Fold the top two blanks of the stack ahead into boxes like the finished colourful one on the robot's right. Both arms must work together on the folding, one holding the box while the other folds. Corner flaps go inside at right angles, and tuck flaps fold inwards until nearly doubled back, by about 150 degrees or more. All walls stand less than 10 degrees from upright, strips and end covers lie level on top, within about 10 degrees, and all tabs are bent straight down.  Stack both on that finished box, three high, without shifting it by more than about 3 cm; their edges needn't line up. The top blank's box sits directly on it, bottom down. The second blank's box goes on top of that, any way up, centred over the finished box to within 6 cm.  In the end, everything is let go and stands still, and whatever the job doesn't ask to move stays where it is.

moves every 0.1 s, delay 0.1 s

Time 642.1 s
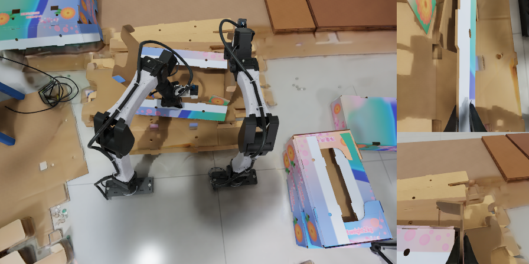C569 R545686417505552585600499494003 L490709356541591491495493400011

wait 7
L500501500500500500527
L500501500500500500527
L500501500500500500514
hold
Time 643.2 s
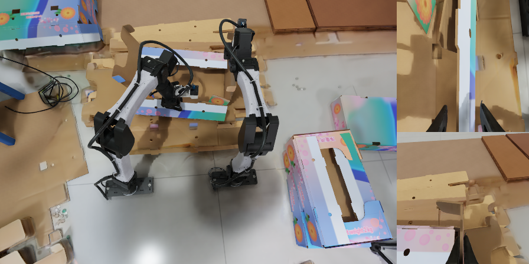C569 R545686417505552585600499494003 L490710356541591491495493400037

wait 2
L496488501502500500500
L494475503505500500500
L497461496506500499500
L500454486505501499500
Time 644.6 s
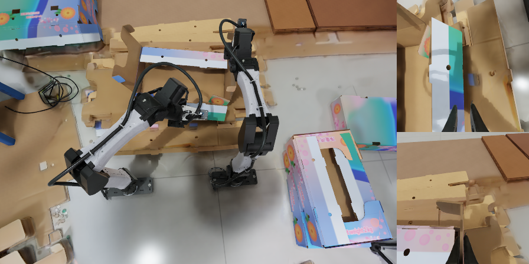C569 R545686417505552585600499494003 L500698339549583529490538408012

L503521490525493503495
L503522492525493504500
L500527497526493504494
L498530501527493503500
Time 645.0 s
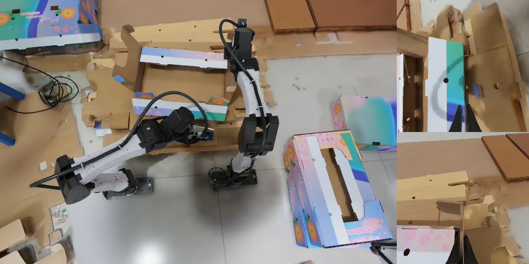C569 R545686417505552585600499494003 L507702332553569550492562422002

R499502500 L492539507527494503500
L488545512528496504500
L485552515528497506500
L485555513527498508500
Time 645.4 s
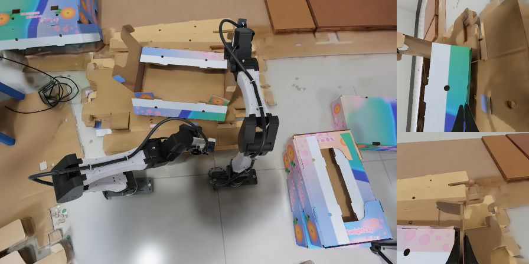C569 R545686417505552585600499494003 L510711333557545569502583445000

L487555524522499512500
L487555535516499515500
L489541528509499515500
L492530512503501513500
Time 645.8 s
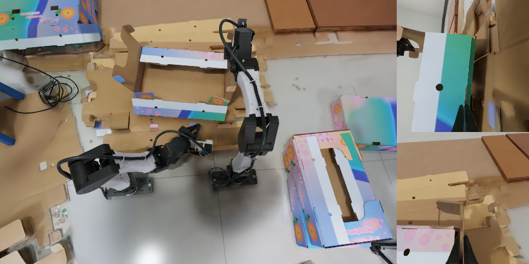C569 R545686417505552585600499494003 L508721342555525580504594467000

R499502500 L495518501501502509500
L495513502500501505500
L494514502499500505500
L493514502499500505500
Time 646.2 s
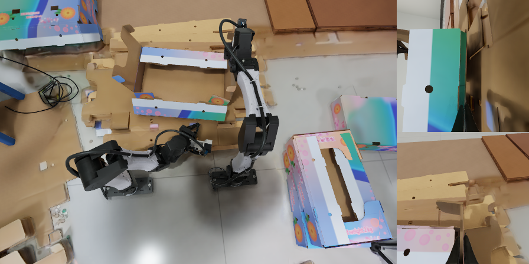C569 R545686417505552585600499494003 L508724343555526579498595469000

L495513501499500504500
L497508501
L499504500
R499502500 L499500500
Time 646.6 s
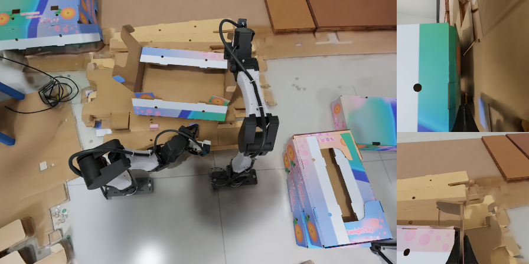C569 R545686417505552585600499494003 L507727343554529579494595469000

hold
R499502500
hold
L500501506
L500503513
L502505517
R500502500 L504505517501501500500
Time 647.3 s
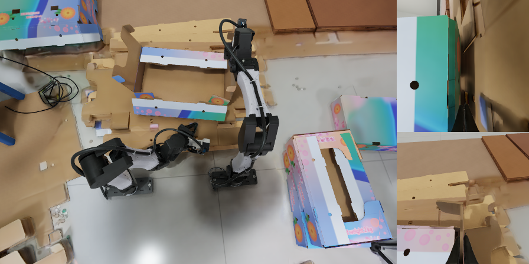C569 R545686417505552585600499494003 L506728346553528580496595469000

L506501515
L505497513
L505493512
L505488514
